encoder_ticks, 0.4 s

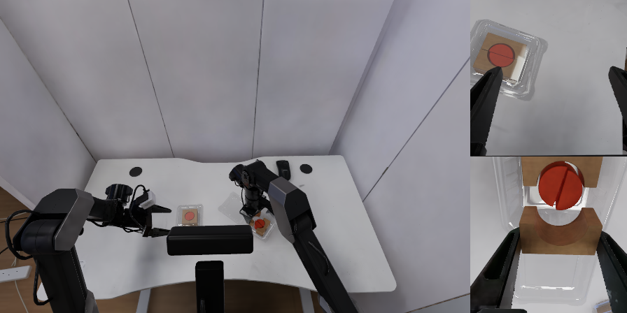R joints 32 149 -137 75 -6 157, 380 -104 64, -4 -5 -100, -82 57 0, 59. L joints 1 112 -50 4 -59 56, 324 190 133, 16 -85 -50, -92 -31 23, 88. Camera -46 -36 891, 66 0 -75, 0 -100 0
2416,3744,491,2906,1976,3836,59,2056,3324,1483,2098,1380,2680,88

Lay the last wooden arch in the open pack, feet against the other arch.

2413,3713,633,2798,1972,3833,53,2056,3324,1483,2098,1380,2680,88
